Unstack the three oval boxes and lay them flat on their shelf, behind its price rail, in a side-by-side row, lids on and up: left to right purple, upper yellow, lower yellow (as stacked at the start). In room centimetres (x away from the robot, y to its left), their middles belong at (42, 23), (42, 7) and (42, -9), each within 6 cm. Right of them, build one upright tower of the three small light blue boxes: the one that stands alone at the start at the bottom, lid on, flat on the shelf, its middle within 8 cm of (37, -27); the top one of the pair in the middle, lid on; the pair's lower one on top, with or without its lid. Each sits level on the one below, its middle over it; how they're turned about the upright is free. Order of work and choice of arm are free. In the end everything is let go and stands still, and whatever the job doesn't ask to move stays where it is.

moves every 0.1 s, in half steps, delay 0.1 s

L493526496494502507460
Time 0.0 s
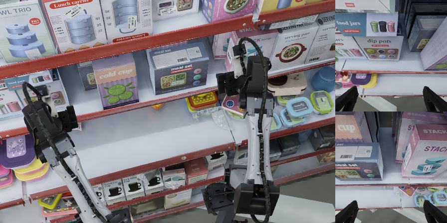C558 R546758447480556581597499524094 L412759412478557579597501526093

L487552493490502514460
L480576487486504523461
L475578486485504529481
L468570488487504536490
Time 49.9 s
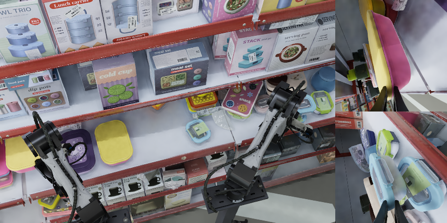C558 R628862473560549564466587465013 L375852414429550551539587469012

L497490505
L497490505
L497492505
L497492505
L497492503
L497492503
L497492503
L497492503
L497492505
L497492503
L497492503
L497492503
L499492504
L497492503
L497492503
L525490508
L551488512
L576484516502500500490
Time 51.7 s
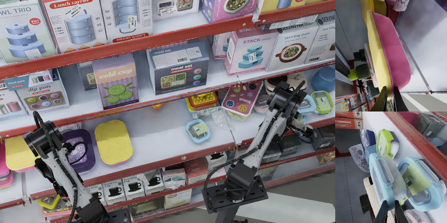C558 R628862473560549564466587465013 L377851414430550551539587469012

L581480515
L574478509506490499490
L542488496504486499490
L542498487499484498490
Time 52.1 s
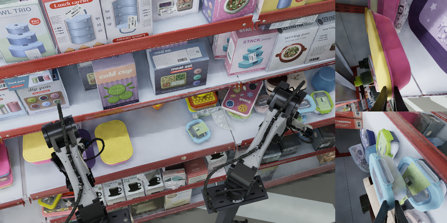C558 R628862473560549564466587465013 L392847420433548557536588469012

L552510481493484496490
L569516477486484497490
L555530474479488495490
L550544461471484493490
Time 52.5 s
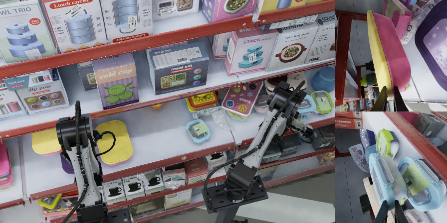C558 R628862473560549564466587465013 L403840425433540563536591480011

L551554450464482496490
L563554449460482497490
L548554454461486499490
L540550452461484501490
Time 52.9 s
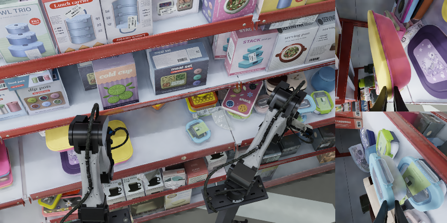C558 R628862473560549564466587465013 L415839428436542564540590481011

L539552448459480507490
L552548446459482509490
L537544449460486511490
L525540444461484516490
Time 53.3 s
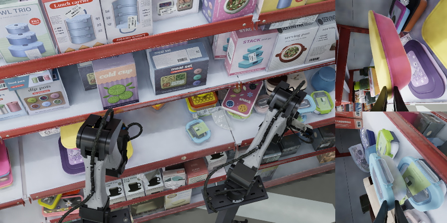C558 R628862473560549564466587465013 L428840431439546564546587481011

L524540442460480521490
L537534447461482524490
L523530448463486524490
L512532441462484530490
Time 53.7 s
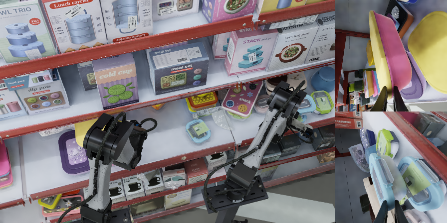C558 R628862473560549564466587465013 L441841434441549564551584482011

L505536435461482536490
L520534443460484540490
L506528440462488540490
L500524440463488543490
